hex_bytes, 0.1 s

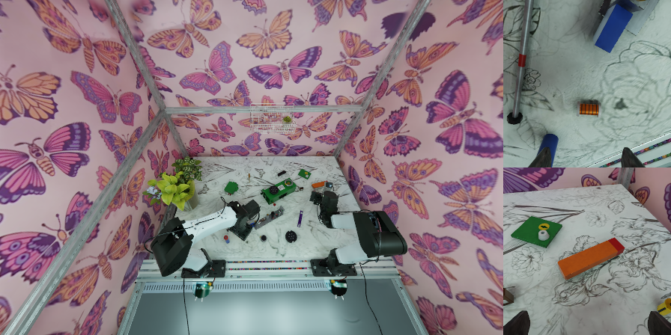R 414 808 483, 27 43 86, 96 -5 -28, 92. L -58 816 258, -1 100 0, 82 1 -57, 53. Camera 889, 0 76 65, 100 0 0

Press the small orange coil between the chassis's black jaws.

8008008008008008000007FF80381C7FC80480A6F4
